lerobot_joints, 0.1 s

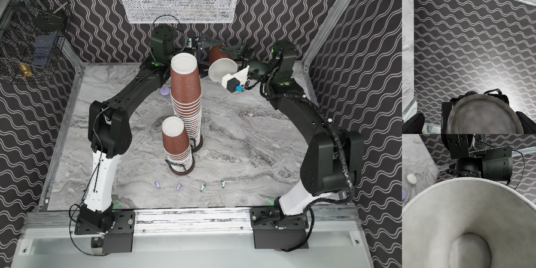R joints 8 98 74 15 -55 -86, 453 -108 318, 46 88 -9, 21 -1 98, 75. L joints -26 137 123 12 63 -101, 494 -97 297, 4 -100 -4, 23 -2 97, 89. Camera -46 -25 830, 43 -1 -90, -2 -100 0
{"right_j1.pos": 8.5, "right_j2.pos": 97.9, "right_j3.pos": 74.2, "right_j4.pos": 15.0, "right_j5.pos": -54.7, "right_j6.pos": -86.3, "right_grip.pos": 83, "left_j1.pos": -26.3, "left_j2.pos": 136.8, "left_j3.pos": 123.2, "left_j4.pos": 12.0, "left_j5.pos": 62.9, "left_j6.pos": -101.0, "left_grip.pos": 99}

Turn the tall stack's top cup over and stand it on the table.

{"right_j1.pos": 6.3, "right_j2.pos": 97.6, "right_j3.pos": 72.8, "right_j4.pos": 16.1, "right_j5.pos": -56.7, "right_j6.pos": -84.9, "right_grip.pos": 81, "left_j1.pos": -24.8, "left_j2.pos": 134.5, "left_j3.pos": 119.2, "left_j4.pos": 15.1, "left_j5.pos": 65.7, "left_j6.pos": -98.7, "left_grip.pos": 100}
